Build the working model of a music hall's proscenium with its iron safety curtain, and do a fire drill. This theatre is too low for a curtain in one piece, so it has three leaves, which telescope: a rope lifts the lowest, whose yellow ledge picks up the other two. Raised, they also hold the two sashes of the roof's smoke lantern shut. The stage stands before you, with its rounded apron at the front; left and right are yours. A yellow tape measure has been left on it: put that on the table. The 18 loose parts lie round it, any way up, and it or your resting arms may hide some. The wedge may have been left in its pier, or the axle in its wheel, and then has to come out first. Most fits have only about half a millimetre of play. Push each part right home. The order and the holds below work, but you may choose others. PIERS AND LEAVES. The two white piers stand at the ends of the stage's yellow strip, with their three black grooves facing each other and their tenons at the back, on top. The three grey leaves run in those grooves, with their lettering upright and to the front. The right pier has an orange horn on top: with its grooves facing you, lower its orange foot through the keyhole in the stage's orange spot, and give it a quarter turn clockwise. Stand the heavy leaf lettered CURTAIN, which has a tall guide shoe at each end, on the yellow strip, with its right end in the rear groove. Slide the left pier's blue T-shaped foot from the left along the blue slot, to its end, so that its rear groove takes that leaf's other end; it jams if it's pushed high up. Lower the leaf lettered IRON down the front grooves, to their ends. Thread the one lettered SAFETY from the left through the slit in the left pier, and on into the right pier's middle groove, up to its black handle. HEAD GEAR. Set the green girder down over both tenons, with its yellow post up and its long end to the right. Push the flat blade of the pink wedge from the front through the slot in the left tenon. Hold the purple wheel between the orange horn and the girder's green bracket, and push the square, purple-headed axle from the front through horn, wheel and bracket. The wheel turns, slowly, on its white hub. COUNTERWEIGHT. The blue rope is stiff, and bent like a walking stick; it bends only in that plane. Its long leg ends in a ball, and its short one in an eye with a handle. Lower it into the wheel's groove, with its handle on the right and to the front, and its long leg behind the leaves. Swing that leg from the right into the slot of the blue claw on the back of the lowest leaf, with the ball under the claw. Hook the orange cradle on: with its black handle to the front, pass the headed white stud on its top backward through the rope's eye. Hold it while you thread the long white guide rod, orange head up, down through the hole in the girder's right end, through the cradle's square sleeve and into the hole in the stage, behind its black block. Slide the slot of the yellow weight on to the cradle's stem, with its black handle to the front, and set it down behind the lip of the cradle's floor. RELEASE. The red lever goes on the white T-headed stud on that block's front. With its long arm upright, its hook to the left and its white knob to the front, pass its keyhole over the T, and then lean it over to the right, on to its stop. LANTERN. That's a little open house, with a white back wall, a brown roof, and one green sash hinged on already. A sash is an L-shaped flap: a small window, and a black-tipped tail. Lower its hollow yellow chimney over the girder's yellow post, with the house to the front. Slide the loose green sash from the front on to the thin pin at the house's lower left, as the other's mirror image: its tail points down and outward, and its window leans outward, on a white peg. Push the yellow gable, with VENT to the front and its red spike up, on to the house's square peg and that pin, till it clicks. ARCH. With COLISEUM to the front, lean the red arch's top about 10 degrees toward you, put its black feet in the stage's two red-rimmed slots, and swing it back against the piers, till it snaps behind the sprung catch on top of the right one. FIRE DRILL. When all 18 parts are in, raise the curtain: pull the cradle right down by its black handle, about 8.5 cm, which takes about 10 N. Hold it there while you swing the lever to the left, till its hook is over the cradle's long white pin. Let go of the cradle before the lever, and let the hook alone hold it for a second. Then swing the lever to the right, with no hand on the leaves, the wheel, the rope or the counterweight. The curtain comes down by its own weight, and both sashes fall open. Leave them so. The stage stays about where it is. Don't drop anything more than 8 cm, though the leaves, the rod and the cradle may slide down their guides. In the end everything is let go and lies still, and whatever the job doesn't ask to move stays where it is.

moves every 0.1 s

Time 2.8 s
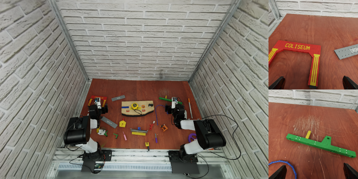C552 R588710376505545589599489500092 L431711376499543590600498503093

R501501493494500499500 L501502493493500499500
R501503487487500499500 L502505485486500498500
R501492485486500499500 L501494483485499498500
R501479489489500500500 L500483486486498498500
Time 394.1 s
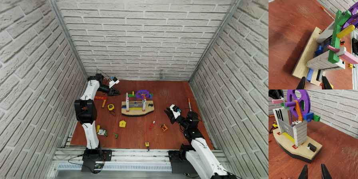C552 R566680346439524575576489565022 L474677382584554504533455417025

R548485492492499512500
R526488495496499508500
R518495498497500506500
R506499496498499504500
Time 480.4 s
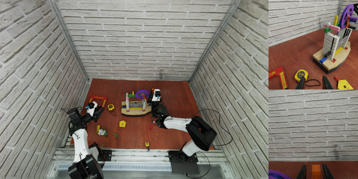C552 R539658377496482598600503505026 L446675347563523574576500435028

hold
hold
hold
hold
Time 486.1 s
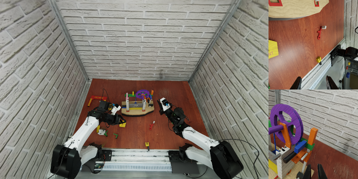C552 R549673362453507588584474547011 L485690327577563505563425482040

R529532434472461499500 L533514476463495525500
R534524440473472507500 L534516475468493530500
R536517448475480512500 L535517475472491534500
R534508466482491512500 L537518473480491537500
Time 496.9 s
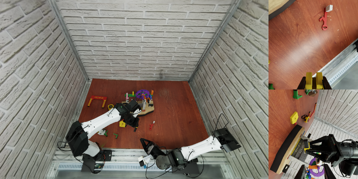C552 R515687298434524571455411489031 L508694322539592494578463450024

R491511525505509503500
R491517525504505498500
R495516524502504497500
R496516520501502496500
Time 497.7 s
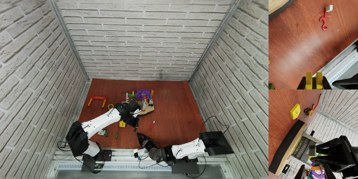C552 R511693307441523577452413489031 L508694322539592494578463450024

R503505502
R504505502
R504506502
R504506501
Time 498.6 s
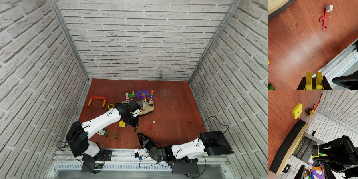C552 R512694308441524577451414489031 L508694322539592494578463450024

R489502510
R487502511499500502500
R485496509499499504500
R484491507499498505500
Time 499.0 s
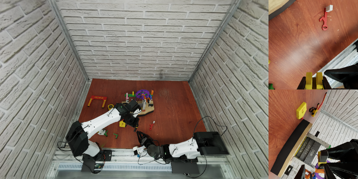C552 R511698312443525578448415490031 L508694322539592494578463450024

R484490505500498505500
R486491505500498504500
R487492505500499504500
R487492505500499504500
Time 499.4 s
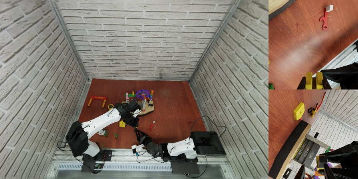C552 R509698314443525578449414490031 L508694322539592494579464450024

R487492504500499503500
R488492504500499503500 L502499499
R490491503500499503500 L503499498
R491491502500499504500 L504498498499501497490
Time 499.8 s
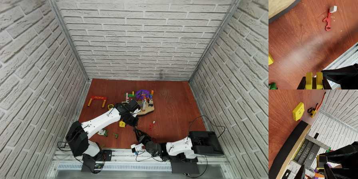C552 R508698315443525578449414490031 L507694323537593496580465451024

R491491501500499504500 L504498497499502497490
R492491501500499504500 L504498497499502498490
R492491501500499503500 L504498497499501498490
R492491501500499503500 L504498497498501498490
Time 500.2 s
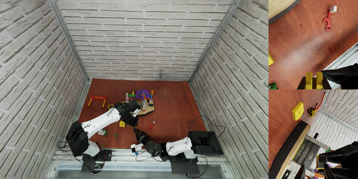C552 R508698315443525578450414490031 L507694323537593496580466450024

R492492500500499503500 L504499497498501498490
R493493500500499503500 L504498497
R497497499 L502499500
R502503499 L497501506502498502490
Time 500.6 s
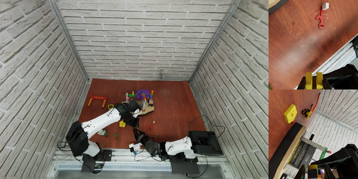C552 R505695316440522577454412489031 L509693321542590491577460450024

R504504500 L496503507503498503490
R504504500 L495504506503498503490
R504504500 L495504506503499503490
R504504500 L496503505502499502490
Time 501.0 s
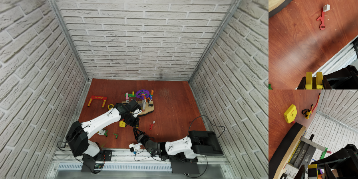C552 R505695316440522577454412489031 L509693322541591492577461450024

R504504500 L497503503
R503504500 L498502501
R503503500 L498502500
R502502500 L499502500
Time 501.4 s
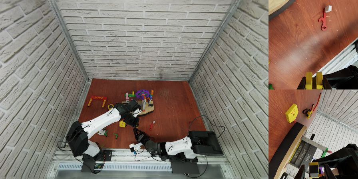C552 R505696316441523577453412489031 L508693322540591494578462450024

R502502500 L499501499
L499501499
L499501499
L499501499
L499501499
L499501499
L499501499
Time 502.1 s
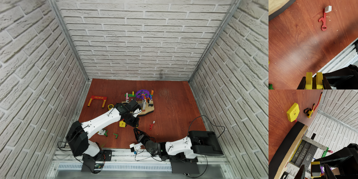C552 R506696316441523578452413489031 L508693322540591494578462450024

R500500500499500500470 L499501499
R499500500499500500470 L499501499
R500500500499500500488
R500500500499500500490 L499501498
R500500500499500500490 L499501498
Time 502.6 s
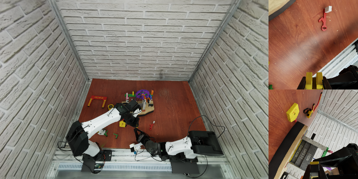C552 R506696316441523578452413489012 L508694322540591494578462450024

R500500500499500500490
hold
L498500499
L498500499
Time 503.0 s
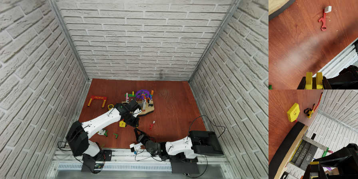C552 R506696316441523577452413490012 L509694322541591494578462450024

L498500499
L498500499
hold
hold
L499500499501500501514
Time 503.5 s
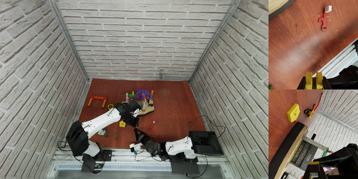C552 R506696316441524577452413490012 L508694322540591493578462450024

L499500499500500501510
L499500499501500501509
R499496500
R498494500 L502498502
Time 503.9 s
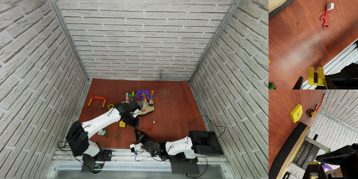C552 R506698316442526577450414491012 L507694322539592493578463450034

R498494500 L502498502
R498494500 L502498502
R498495500 L503498501
R499496501 L502498502
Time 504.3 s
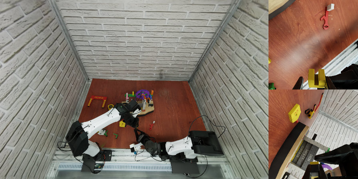C552 R506697316441525577452413491012 L507694322539592494578464450034

R499498501 L502499502
L502499501
hold
hold
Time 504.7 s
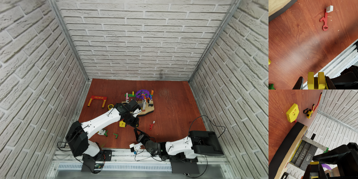C552 R505696316441523577453413490012 L508694322540592494578463450034

hold
hold
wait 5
L492492495497502501500
L484484491495503502500
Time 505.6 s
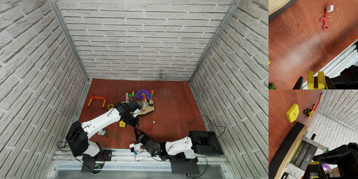C552 R505696316441523577452413490012 L508694322539592494579463450034

L486472494497506497500
L491461500500508489500
R500497497496498510490 L487457511507508477500
R501493495492496520490 L481457519512508468500
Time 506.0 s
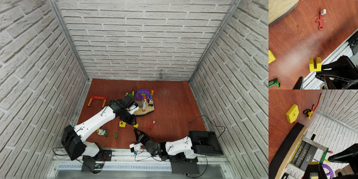C552 R505696316440523577453412490012 L504685323545589494574458448034

R503492494488493527490 L466463526521505465500
R504491495485491531490 L459470529529503464500
R507486499482487537490 L455477528536501469500
R510481502480483541490 L455478528541500474500
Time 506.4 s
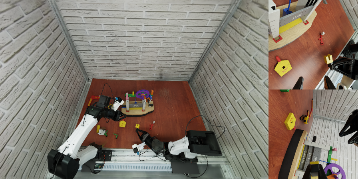C552 R509698316430517569477403501012 L484677334572566521564449442034

R512486512481479535490 L456478527546501482500
R511489518483476528490 L456478526549500487500
R510483520492469520490 L455480523550500494500
R509477516501463515490 L454482520550500500500
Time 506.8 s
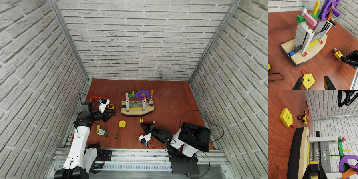C552 R518700329420512559497401516012 L465675342573543553567469433034

R516473516508459509490 L456484517545499505500
R522474516513457504490 L458488514540499508500
R523475523513465502490 L466494510528498507500
R522483527509474499490 L471500507518497505500
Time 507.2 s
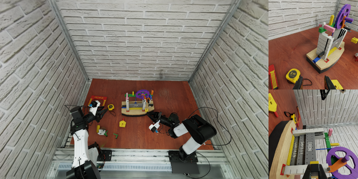C552 R529691346409500541501400504012 L450674346565527571575494434034

R515492529504485498490 L481501504511499503500
R511497534501495499490 L487502502507500501500
R506500529499499500490 L495500501505502501500
R503502525498501500490 L499500500504503500500
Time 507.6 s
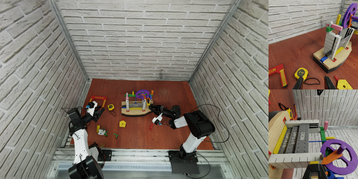C552 R533688356407499536501400499012 L446675347561525575578498437034

R501502514 L501499499504503500500
R500502507 L501499499503503500500
R501503502497500499490 L501500499502503499500
R501503502497500499490 L501499499502503499500
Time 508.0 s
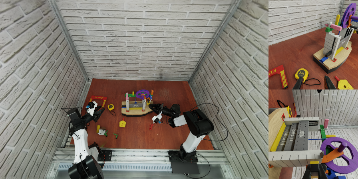C552 R533688359407498536501400498012 L446675347562524575577499436034

R501502502497500500490 L501499499502502499500
hold
hold
hold
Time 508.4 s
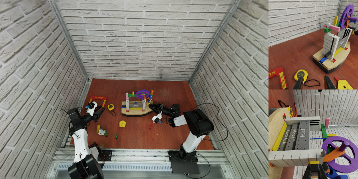C552 R533688359407499536501400500012 L446675347564522574576500435034

hold
hold
hold
R499499501
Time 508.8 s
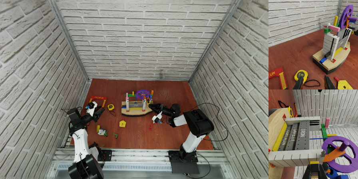C552 R533688359407499536501400501012 L446675347564522574576500435034

R497499502499499500490
R498499506
R499500508
R500502508
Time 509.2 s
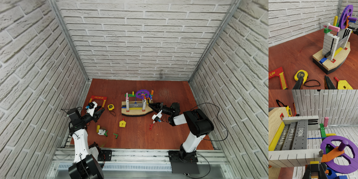C552 R533687361406499535501400501012 L446675347564522574576500435034

R501504508
R500503507
R500503506
R501503506
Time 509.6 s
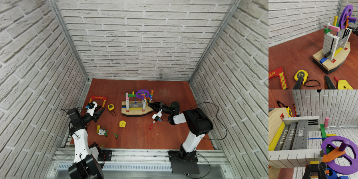C552 R533687362405499533501400501012 L446675347564522574576500435034

R501503507
R501503508
R502503508499503501490
R502503509499503501490
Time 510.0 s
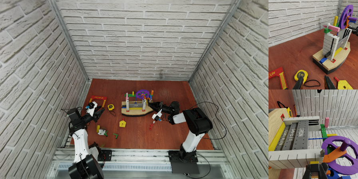C552 R533688362405499532501400502012 L446675347564522574576500435034

R502502509500503500490
R501500508
R501499507
R501501506
